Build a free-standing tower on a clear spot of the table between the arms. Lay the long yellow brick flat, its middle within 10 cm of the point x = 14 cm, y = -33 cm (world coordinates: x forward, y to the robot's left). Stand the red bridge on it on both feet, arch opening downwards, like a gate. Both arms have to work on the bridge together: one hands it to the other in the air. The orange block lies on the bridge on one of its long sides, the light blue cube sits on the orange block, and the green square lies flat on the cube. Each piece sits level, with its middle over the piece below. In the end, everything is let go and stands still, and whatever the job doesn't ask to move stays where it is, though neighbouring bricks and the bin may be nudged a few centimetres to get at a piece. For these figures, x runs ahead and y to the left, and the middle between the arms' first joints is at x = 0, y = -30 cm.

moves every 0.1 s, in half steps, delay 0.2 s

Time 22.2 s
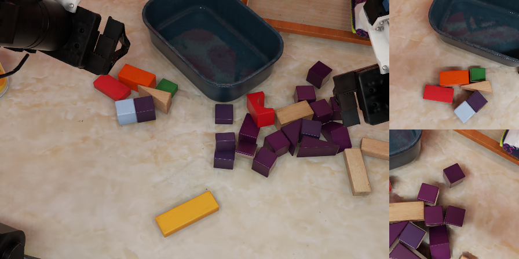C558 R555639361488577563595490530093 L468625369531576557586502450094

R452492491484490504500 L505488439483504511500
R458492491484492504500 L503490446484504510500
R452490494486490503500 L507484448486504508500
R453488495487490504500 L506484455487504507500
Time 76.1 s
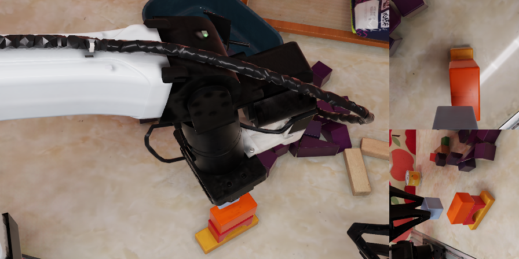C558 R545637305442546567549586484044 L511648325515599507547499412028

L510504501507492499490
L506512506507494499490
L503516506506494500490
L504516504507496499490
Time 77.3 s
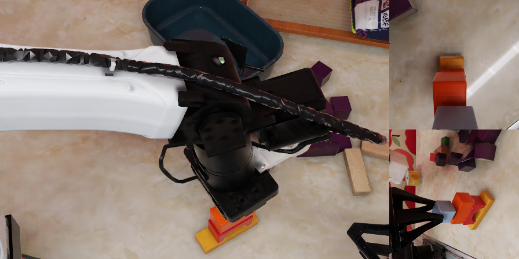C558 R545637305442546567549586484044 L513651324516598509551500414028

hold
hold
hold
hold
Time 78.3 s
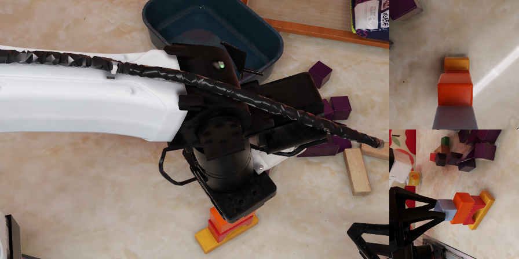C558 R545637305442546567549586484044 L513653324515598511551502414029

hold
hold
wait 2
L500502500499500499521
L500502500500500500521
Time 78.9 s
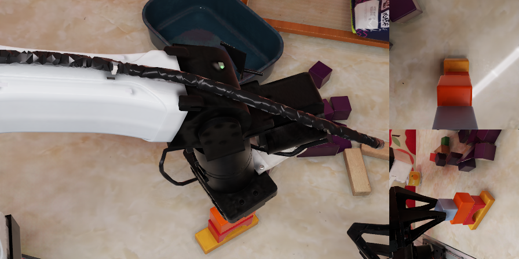C558 R545637305442546567549586484044 L513653324516598511551501414029

L500502500500500500516
hold
hold
hold
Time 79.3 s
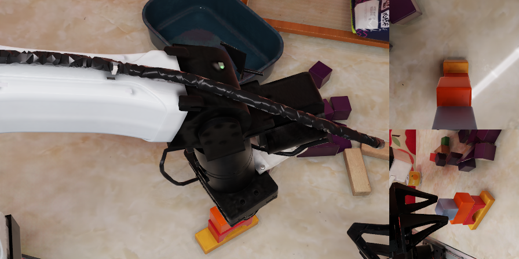C558 R545637305442546567549586484044 L514653324516598511551501414049

L494478500
L491456503
L480448528501494499500
L468448553501488496500
L458456566503486494500
L457470570503486494500
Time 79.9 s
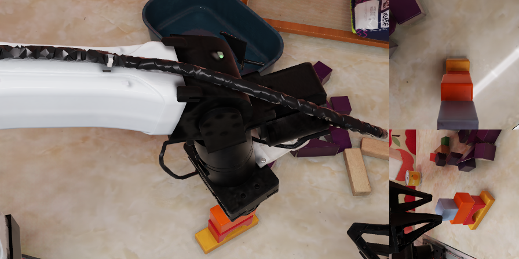C558 R545637305442546567549586484044 L511648330516598513556502417049

L461482569503486494500
L463494570501486496500
L460504570503486497500
L464506572503486494500
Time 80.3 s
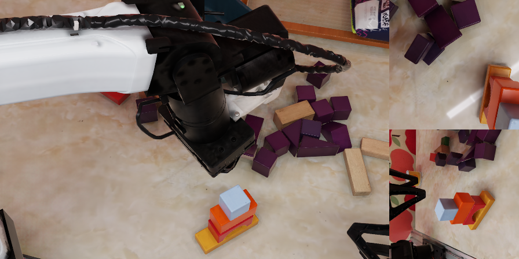C558 R545637305442546567549586484044 L505646341515598515564502423049

L468504570504488493500
L470504575506486492500
L471504576506486492500
L471508576504486493500
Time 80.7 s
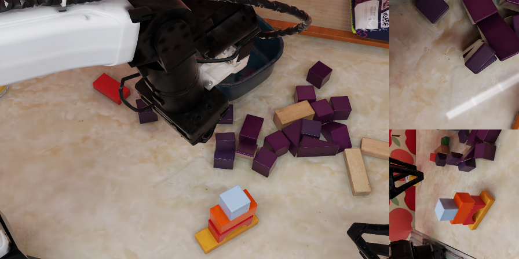C558 R545637305442546567549586484044 L497649353514597518572503430049

L473512578504486493500
L474518579503486494500
L477518576503488494500
L488510554503494494500
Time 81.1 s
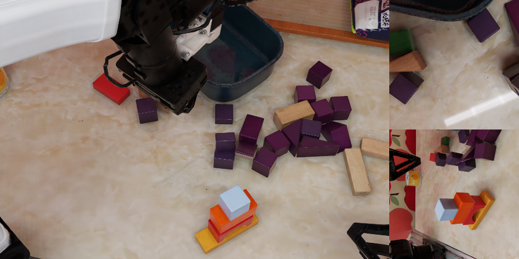C558 R545637305442546567549586484044 L491650365514597522579503439049

L495506547504494493500
L500504545504494493500
L497506548504494493500
L495506549504494496500
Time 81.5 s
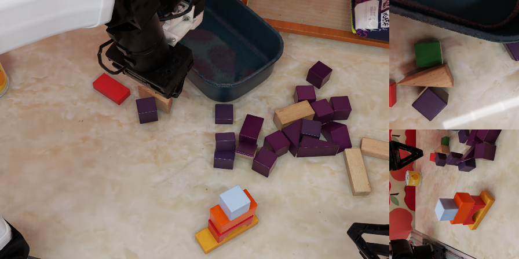C558 R545637305442546567549586484044 L487654373513597523583502445049

L501500544506496494500
L507492533506498494500
L508494528506498494500
L508498526504498493500
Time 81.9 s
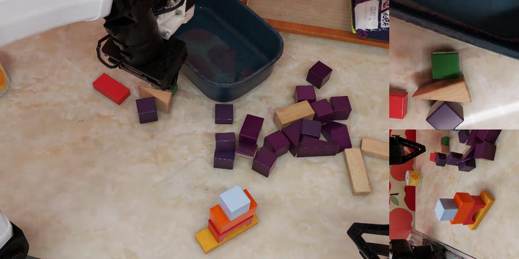C558 R545637305442546567549586484044 L485656377512596524585502447049

L507502527503498494500
L505504528503498494500
L505504526
L507502524504498496500
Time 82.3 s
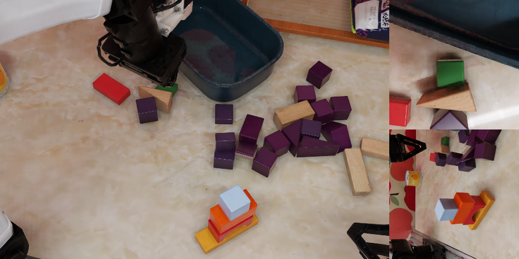C558 R545637305442546567549586484044 L485657379512596524586502449049

L508498520
L508496514
L507496513
L506494511
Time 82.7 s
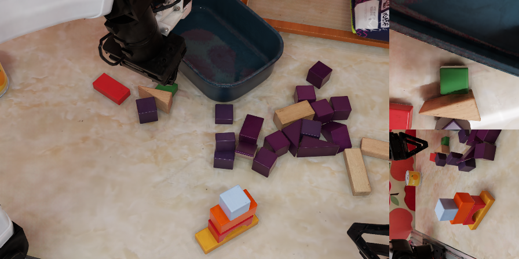C558 R545637305442546567549586484044 L485658381513596525586502449049

L506496511
L504494510
L504494510
L503494506
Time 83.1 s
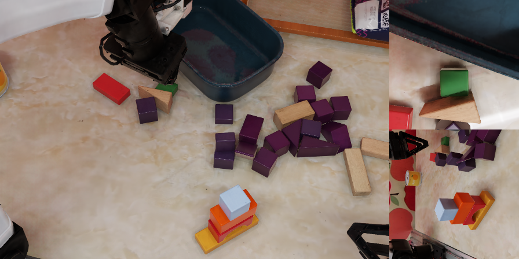C558 R545637305442546567549586484044 L485658382513596526586502449049

L503498503
hold
hold
L504518507
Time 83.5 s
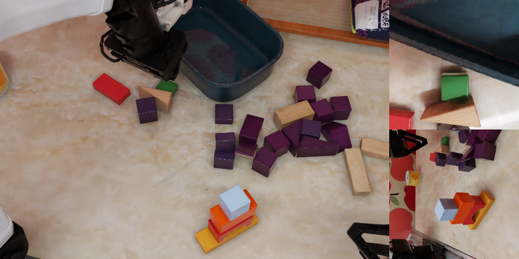C558 R545637305442546567549586484044 L486658383514596526586501449049

L508536514500498500500
L510554518
L508558517
L507554513500496500500
L503540506
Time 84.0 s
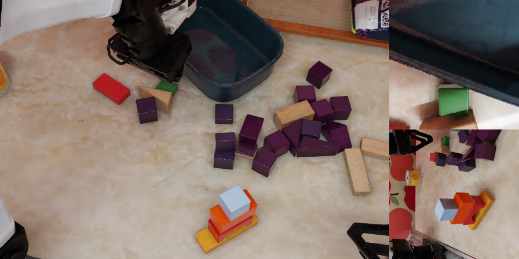C558 R545637305442546567549586484044 L488664386514596526586501450049

L501532504
L500530503
L499532501
L497534497
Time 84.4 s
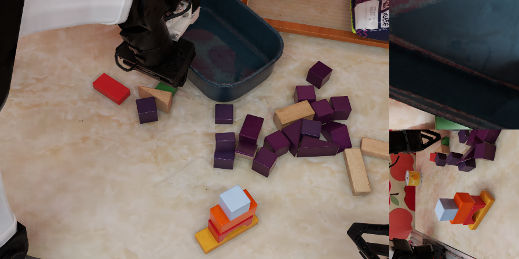C558 R545637305442546567549586484044 L489668388514595527587501450049

L494532494
L494530494
L496530496
L494528494
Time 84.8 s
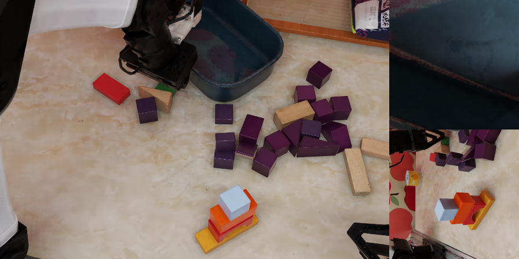C558 R545637305442546568549586484044 L490671388515595527587501450049

L493524493
L494518494
L494514494
L494512494
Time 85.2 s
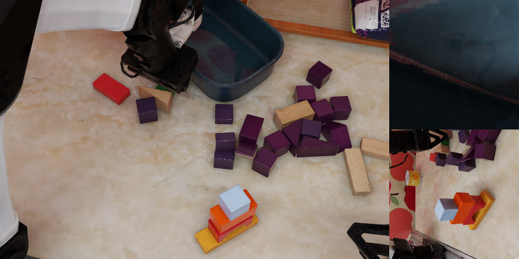C558 R545637305442546568549586484044 L490673389514595527587501450049

L494512494
L494512494
L494512494
L494508494
L496504496
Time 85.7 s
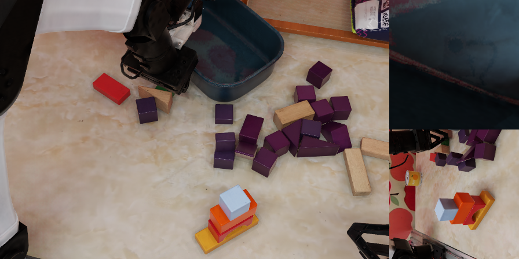C558 R545637305442546568549586484044 L490674388514595527587501451049

L497502497
hold
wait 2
L499500499499500501468
L499500499499500501468
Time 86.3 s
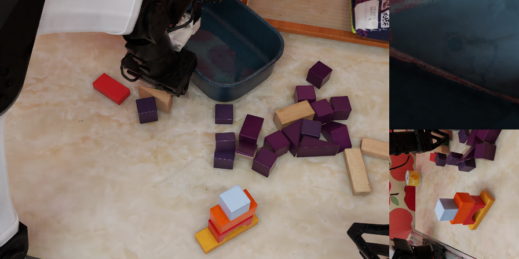C558 R545637305442546568549586484044 L489674388514595526587501451049

L499500499499500501482
L499500499499500501488
L499500499499500501488
L499500499499500501488
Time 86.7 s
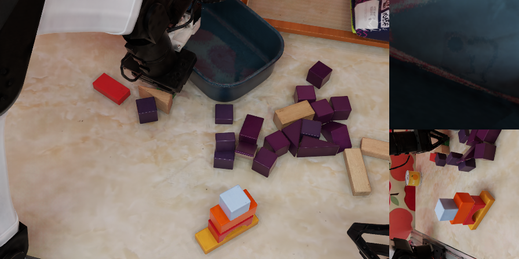C558 R545637305442546568549586484044 L489674388514595526587501451029

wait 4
L496474501
L491450503
L490408501501508499490
L493372501504516496490
